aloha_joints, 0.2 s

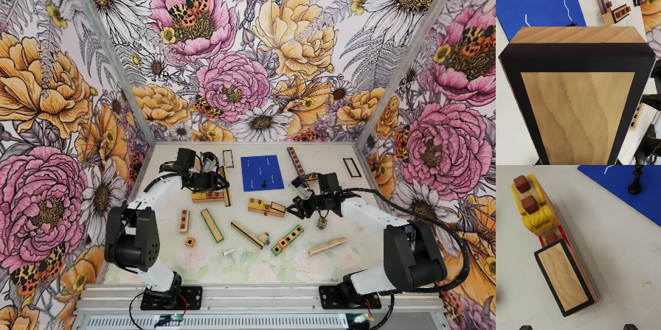R joints 13 85 46 -19 -36 -25, 310 -135 91, 30 66 -69, 78 -58 -22, 58. L joints -7 94 69 -37 48 -9, 356 137 163, 22 -78 -59, -28 -63 73, 31. Camera -124 54 866, 64 -1 -77, -1 -100 1
[-0.116, 1.644, 1.210, -0.651, 0.837, -0.154, 0.33, 0.221, 1.476, 0.808, -0.331, -0.623, -0.436, 0.63]

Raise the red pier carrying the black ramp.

[-0.123, 1.614, 1.192, -0.693, 0.869, -0.117, 0.00, 0.045, 1.616, 0.758, -0.311, -0.947, -1.038, 0.63]
